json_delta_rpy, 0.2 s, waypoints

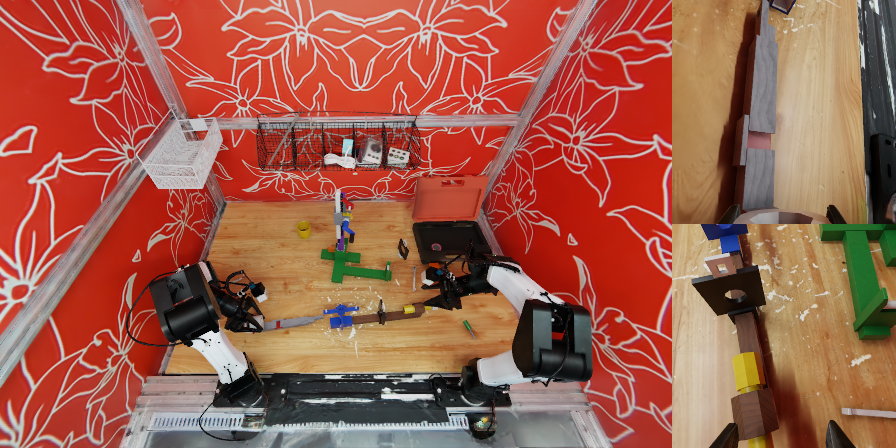R 240 -211 100, 9 73 -68, 99 -13 -2, 48. L 174 304 55, -21 -73 -65, -89 -13 43, 48. Camera -138 59 881, 65 1 -76, 0 -100 -1

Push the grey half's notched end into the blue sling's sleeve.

{"right": {"position": {"x": -0.2, "y": -0.1, "z": -0.2}}, "left": {"position": {"x": -11.4, "y": -3.3, "z": 8.2}, "rotation": {"roll": -1.5, "pitch": 2.9, "yaw": -1.1}, "grip": 0.04}}
